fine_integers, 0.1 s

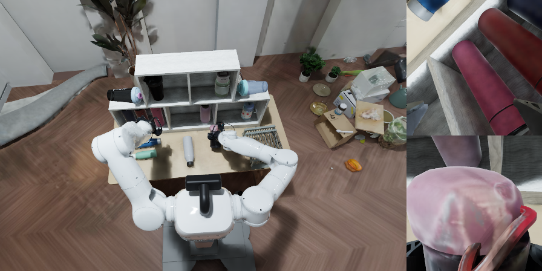R 537 -92 97, 60 25 -76, 16 -97 -18, 67. L 541 281 244, 67 -3 -74, 49 77 41, 78. Camera -185 7 1361, 50 -2 -87, -3 -100 0
53695,-9217,9663,-27485,-1408,-9529,6725,54053,28052,24412,8379,22765,2768,7836

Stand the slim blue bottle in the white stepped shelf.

55346,-11980,10584,-26272,-1793,-11910,2596,53009,30335,20663,11705,23463,3026,7879
